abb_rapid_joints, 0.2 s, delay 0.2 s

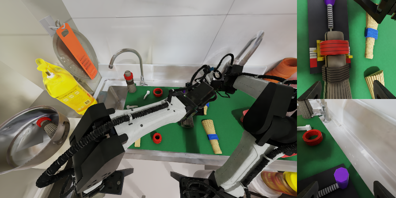R joints -18 127 95 -33 -60 -62, 506 -242 102, 47 76 -44, 85 -52 0, 76. L joints -53 118 94 -29 -7 -46, 335 -190 105, 45 -41 -80, -17 -91 37, 70. Camera 78 -2 556, 55 7 -83, 7 -100 -3
T_ROB_R: MoveAbsJ [-18.1,127.0,95.0,-32.9,-60.5,-61.9], vmax, fine, tool0;
T_ROB_R: g_MoveTo 75.7;
T_ROB_L: MoveAbsJ [-53.5,118.1,93.6,-28.7,-7.0,-46.5], vmax, fine, tool0;
T_ROB_L: g_MoveTo 70.2;

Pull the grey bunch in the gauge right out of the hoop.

T_ROB_R: MoveAbsJ [-17.3,129.5,94.3,-29.9,-63.7,-61.7], vmax, fine, tool0;
T_ROB_R: g_MoveTo 76.5;
T_ROB_L: MoveAbsJ [-53.5,120.9,93.9,-27.5,-8.8,-47.0], vmax, fine, tool0;
T_ROB_L: g_MoveTo 70.4;
